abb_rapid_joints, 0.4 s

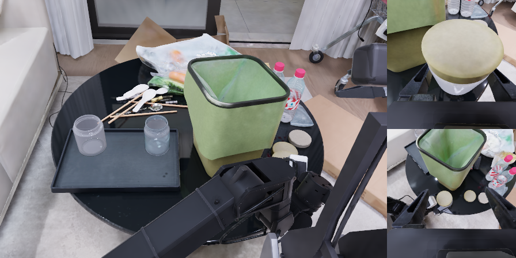R joints 9 96 -85 24 33 -29, 400 -164 377, 48 67 -57, 81 -58 0, 100. L joints -61 154 -82 -50 49 -19, 378 -94 86, 92 -13 -36, -15 -99 -1, 85. Camera -130 191 719, 73 -5 -68, -1 -100 6
T_ROB_R: MoveAbsJ [9.0,96.3,-84.8,23.8,33.3,-29.1], vmax, fine, tool0;
T_ROB_R: g_MoveTo 99.6;
T_ROB_L: MoveAbsJ [-61.2,154.3,-82.4,-49.9,49.4,-18.8], vmax, fine, tool0;
T_ROB_L: g_MoveTo 85.5;

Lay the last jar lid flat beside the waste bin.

T_ROB_R: MoveAbsJ [10.4,96.3,-85.1,24.6,34.4,-30.2], vmax, fine, tool0;
T_ROB_R: g_MoveTo 100.6;
T_ROB_L: MoveAbsJ [-59.7,141.5,-70.4,-50.9,41.3,-15.1], vmax, fine, tool0;
T_ROB_L: g_MoveTo 62.1;
